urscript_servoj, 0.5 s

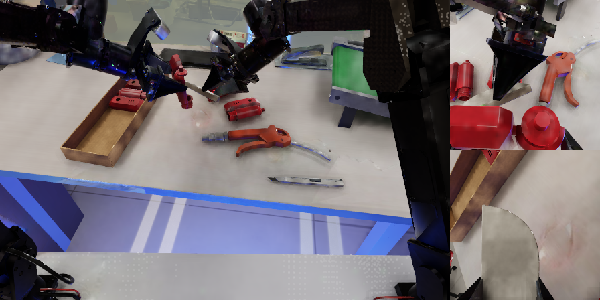R joints 26 129 108 -42 -42 3, 417 36 91, -2 75 -66, 54 -55 -64, 39. L joints -11 90 62 -18 44 38, 366 100 162, 33 -78 -53, -92 -39 0, 68. Camera -143 -15 491, 69 3 -73, 2 -100 -2
servoj([0.4514, 2.2566, 1.8813, -0.7270, -0.7338, 0.0609]) # right
rq_move(143) # right
servoj([-0.1995, 1.5704, 1.0786, -0.3127, 0.7671, 0.6603]) # left
rq_move(57) # left

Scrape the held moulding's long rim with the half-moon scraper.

servoj([0.4514, 2.2394, 1.8940, -0.6945, -0.7474, 0.0590]) # right
rq_move(255) # right
rq_move(174) # left
